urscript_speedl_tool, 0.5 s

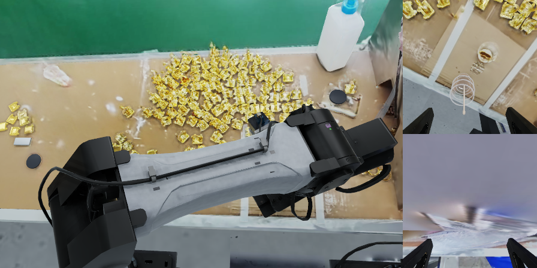R 543 463 80, 7 54 84, 100 -5 -5, 95. L 70 594 155, -7 99 15, 89 -1 46, 89. Camera 696, -12 91 40, 99 13 0

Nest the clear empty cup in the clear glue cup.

speedl(in_tool([0.000, 0.000, 0.000, 0.00, 0.00, 0.00]), a=5) # right
rq_move(0) # right
speedl(in_tool([0.002, 0.000, -0.012, 0.00, 0.00, 0.00]), a=5) # left
rq_move(0) # left
